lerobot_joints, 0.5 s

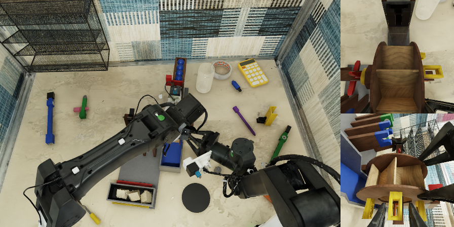R joints 14 98 18 72 -38 -84, 327 -119 118, 61 78 -12, 23 -3 97, 32. L joints -54 123 117 -61 -22 -39, 351 -65 160, 51 -8 -86, -17 -98 -2, 58. Camera 19 -46 827, 49 -2 -87, -5 -100 -1
{"right_j1.pos": 13.7, "right_j2.pos": 97.7, "right_j3.pos": 17.7, "right_j4.pos": 72.5, "right_j5.pos": -38.3, "right_j6.pos": -83.9, "right_grip.pos": 34, "left_j1.pos": -54.1, "left_j2.pos": 123.0, "left_j3.pos": 116.9, "left_j4.pos": -60.6, "left_j5.pos": -22.2, "left_j6.pos": -39.1, "left_grip.pos": 62}

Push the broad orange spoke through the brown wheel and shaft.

{"right_j1.pos": 8.9, "right_j2.pos": 91.3, "right_j3.pos": 13.3, "right_j4.pos": 69.3, "right_j5.pos": -44.0, "right_j6.pos": -84.6, "right_grip.pos": 35, "left_j1.pos": -54.1, "left_j2.pos": 122.1, "left_j3.pos": 116.3, "left_j4.pos": -59.7, "left_j5.pos": -22.4, "left_j6.pos": -39.3, "left_grip.pos": 18}
